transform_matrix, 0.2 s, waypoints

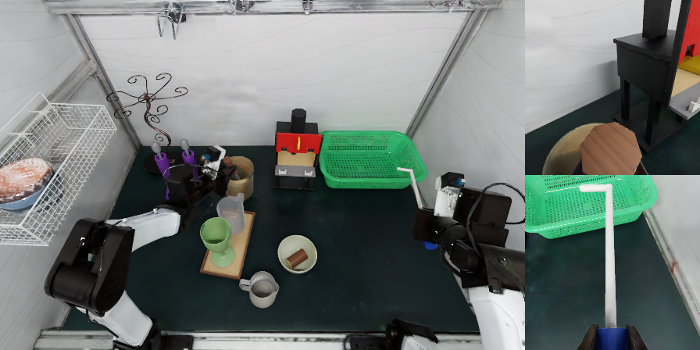R 243 -361 262, 73 -18 -66, -24 -97 0, 22. L 458 124 204, 79 -60 -13, -62 -79 -7, 23. Camera -78 14 792, 65 1 -76, 1 -100 -1
right matrix: 0.643 -0.237 0.728 0.243 -0.156 -0.971 -0.178 -0.361 0.750 0.001 -0.662 0.262; gripper: 0.022
left matrix: 0.059 -0.615 0.786 0.458 -0.130 -0.786 -0.605 0.124 0.990 -0.067 -0.126 0.204; gripper: 0.023

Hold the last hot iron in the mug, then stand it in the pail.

right matrix: 0.644 -0.238 0.727 0.243 -0.157 -0.971 -0.179 -0.361 0.749 0.001 -0.663 0.262; gripper: 0.000
left matrix: 0.084 -0.617 0.783 0.453 -0.133 -0.785 -0.604 0.124 0.988 -0.053 -0.148 0.191; gripper: 0.054
